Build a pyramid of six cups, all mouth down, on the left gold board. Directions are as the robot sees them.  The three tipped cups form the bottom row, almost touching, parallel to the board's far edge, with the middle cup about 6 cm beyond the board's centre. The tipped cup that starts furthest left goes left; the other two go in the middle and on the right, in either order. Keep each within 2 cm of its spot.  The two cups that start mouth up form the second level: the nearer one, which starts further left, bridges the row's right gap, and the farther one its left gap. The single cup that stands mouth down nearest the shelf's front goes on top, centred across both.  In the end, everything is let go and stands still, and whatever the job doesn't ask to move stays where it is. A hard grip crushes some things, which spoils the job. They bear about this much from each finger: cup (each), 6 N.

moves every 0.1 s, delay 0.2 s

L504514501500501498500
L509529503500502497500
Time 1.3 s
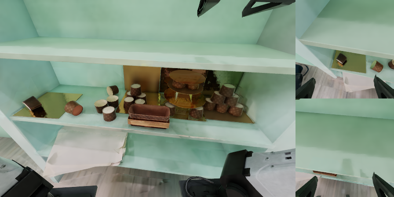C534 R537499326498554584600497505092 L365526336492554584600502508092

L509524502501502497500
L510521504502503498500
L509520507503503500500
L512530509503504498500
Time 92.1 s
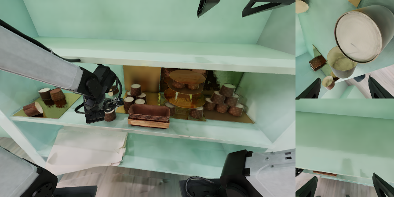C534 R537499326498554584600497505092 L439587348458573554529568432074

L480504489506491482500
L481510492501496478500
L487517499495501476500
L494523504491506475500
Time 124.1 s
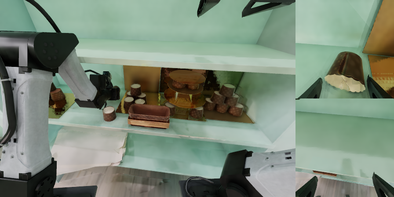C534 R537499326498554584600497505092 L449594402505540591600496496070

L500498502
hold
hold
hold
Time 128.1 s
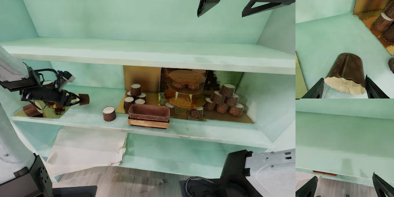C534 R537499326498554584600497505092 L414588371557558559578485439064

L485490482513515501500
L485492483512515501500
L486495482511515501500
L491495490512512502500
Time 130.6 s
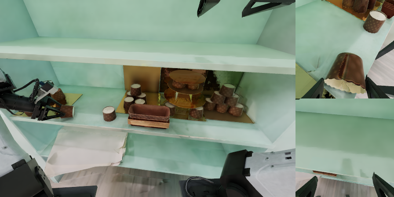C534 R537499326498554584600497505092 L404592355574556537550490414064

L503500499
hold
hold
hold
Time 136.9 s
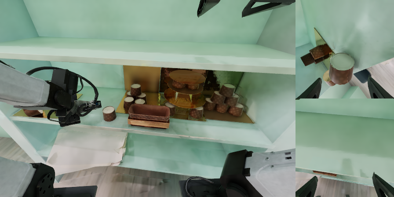C534 R537499326498554584600497505092 L417589348453568556527571435072

L492484511504478506500
L495484515503483505500
L495490515497492502500
L495495515492499500500
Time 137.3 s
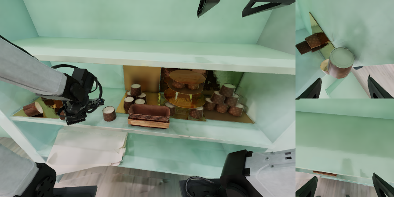C534 R537499326498554584600497505092 L416588349439566543535572439072

L494500514488507497500
L493504515486513495500
L492509512484518492500
L494512511483521491500
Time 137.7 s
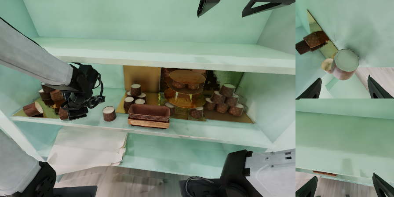C534 R537499326498554584600497505092 L415587352440570537535566433072

L495513510484522490500
L496511510487522490500
L498507509491518491500
L500506509494514493500
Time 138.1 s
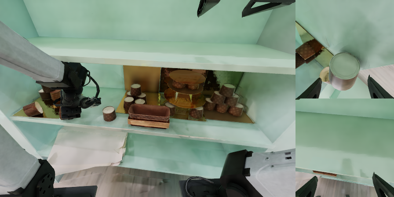C534 R537499326498554584600497505092 L411591353451580535528552420072

L501506509496511494500
L500506509497508495500
L498505510498506497495
L497505512500505498495
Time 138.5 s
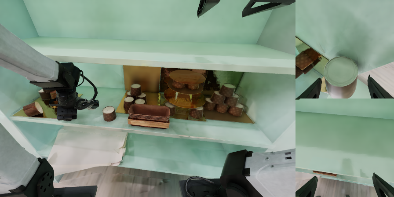C534 R537499326498554584600497505092 L410594353458584534523546414072

L497503511500504498500
L498502507499503498494
L499500506500502498494
L499500506500502498500
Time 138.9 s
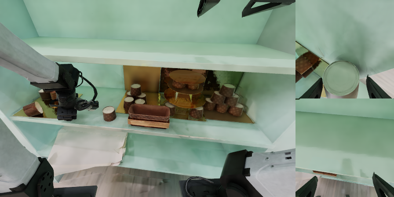C534 R537499326498554584600497505092 L410595354459584535521546414064

L499501505499502498500
L499501505499502498500
L499500505
L500498504
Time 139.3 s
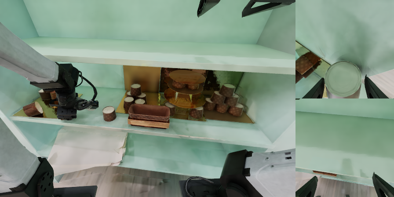C534 R537499326498554584600497505092 L409596355460585535522546414062

L500498503
hold
hold
hold
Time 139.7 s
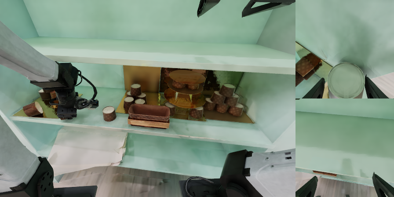C534 R537499326498554584600497505092 L410595356462585536521546414062

hold
hold
L499500499500500500494
L499500499500500500494
hold
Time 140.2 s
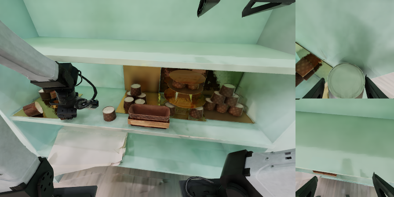C534 R537499326498554584600497505092 L409595356462585536521546413059

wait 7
L501497498503500501500
L501493496506500502500
L501493494509501503500
L502494492510501503500
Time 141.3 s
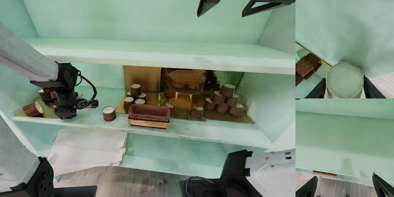C534 R537499326498554584600497505092 L409595356461584537521547414057

L502496492510502504500
L502496492511502505500
L501494494512502505500
L501493496512501505500
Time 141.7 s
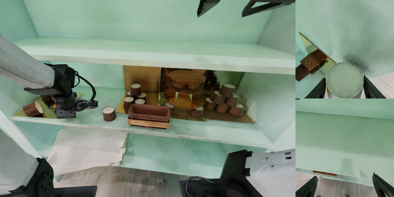C534 R537499326498554584600497505092 L409593356459577549518559421057

L501494497512501503500
L502496496512500501500
L502495498514499498500
L500494501516498496500
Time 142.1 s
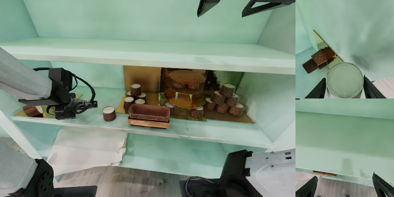C534 R537499326498554584600497505092 L409590357457567561514572432057

L500494503518496491500
L500496504518495486500
L501498505517495482500
L501501507516495480500
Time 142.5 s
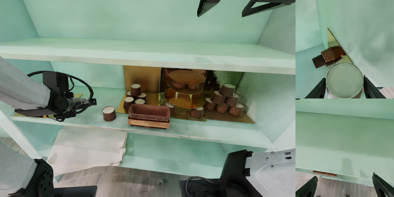C534 R537499326498554584600497505092 L408587360458555573519583448057

L501501510516496478500
L501498513516496477500
L501498513515497476500
L501497514515497475500
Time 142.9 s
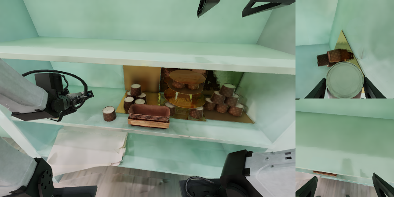C534 R537499326498554584600497505092 L407584364464547580536587465057

L500497515515497475500
L500495516515497475500
L500494516515498474500
L500494515515498474500
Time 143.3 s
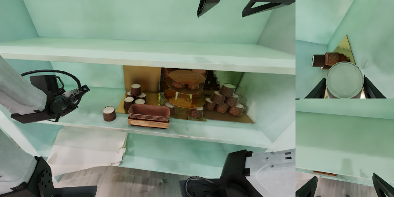C534 R537499326498554584600497505092 L406584368471543585555581478057

L500494515514499473500
L500495515513499473500
L499493516513499473500
L499493516513499473500
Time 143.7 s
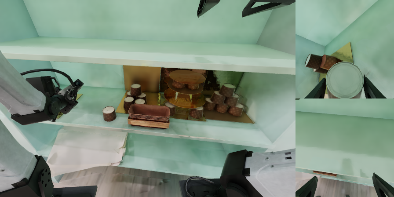C534 R537499326498554584600497505092 L405583371478538590573567490057

L499494514512500472500
L500495512511500472500
L500495511511501472500
L501495511511501472500
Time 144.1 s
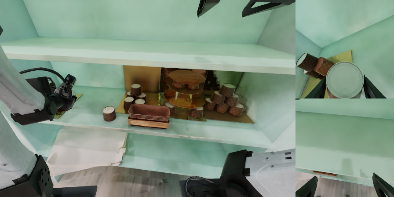C534 R537499326498554584600497505092 L403581375485531594588548498057

L501496510510501471500
L501496509509502471500
L500495509509502472500
L499494510508502474500
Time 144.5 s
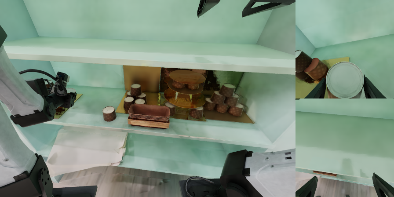C534 R537499326498554584600497505092 L403580378492524597597525502057

L501496508506502478500
L502496506504502485500
L502497503503501491500
L501498503502501495500
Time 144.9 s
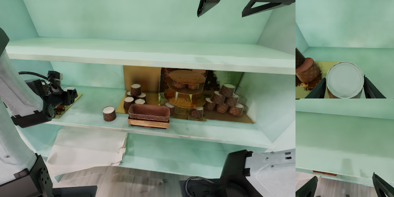C534 R537499326498554584600497505092 L402579380497520598600504502057

L499498502501500497500
L499499502
L499498502
L499499502
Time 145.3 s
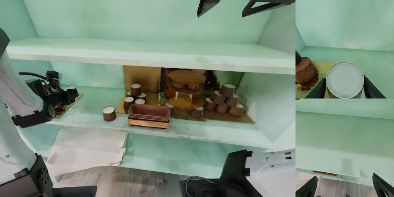C534 R537499326498554584600497505092 L403579380499519598600501501057

hold
hold
hold
hold
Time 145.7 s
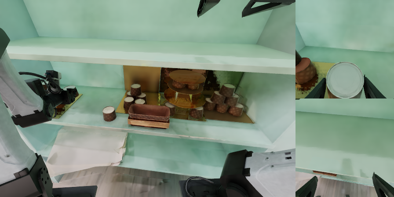C534 R537499326498554584600497505092 L402579381499518598600499502057

hold
L492500511502500501500
L483500521503500502500
L477507525501500501500
L476514522
L485513513
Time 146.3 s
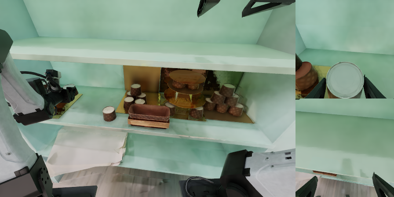C534 R537499326498554584600497505092 L398579387498515599600501502057

L488517510497501499500
L489515510497501499500
L490513508
L492514506
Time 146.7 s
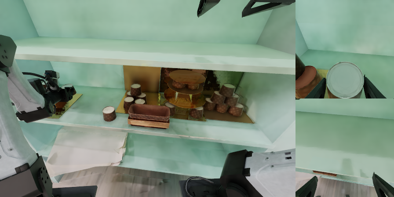C534 R537499326498554584600497505092 L392582392498516599600500502057

L493514505
L493513505
L495512504
L496510503
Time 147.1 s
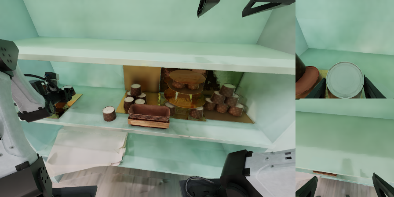C534 R537499326498554584600497505092 L389586394498517599600499502057

L497510503
L497508501
L499508500498501500500
L500508500
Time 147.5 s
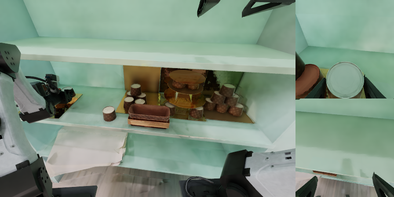C534 R537499326498554584600497505092 L388589395498518598600499502057

L500507500
L500507499
L500505499
L500503499
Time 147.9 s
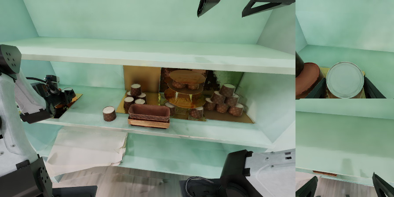C534 R537499326498554584600497505092 L388590396499518598600498501057

L500504500
L500505500
L500504499
L500503499
hold
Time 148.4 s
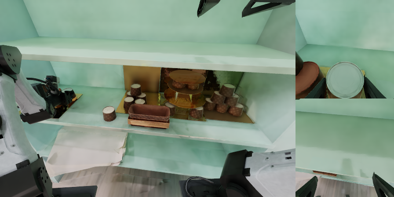C534 R537499326498554584600497505092 L387591396499519598600498501057

hold
L501501500500500501506
L501501500500500501506
L500501499
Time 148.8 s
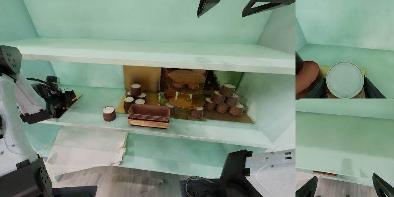C534 R537499326498554584600497505092 L387591395499518598600499501059

L500501500
hold
hold
L501493495501498500500
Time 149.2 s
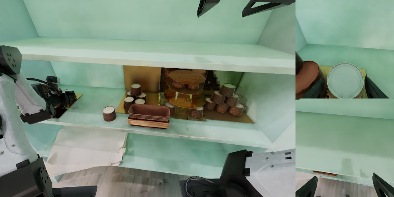C534 R537499326498554584600497505092 L387591395499519598600499501062

L501485491502497501500
L502483487502496501500
L500478487502495501500
L498472488504495502500
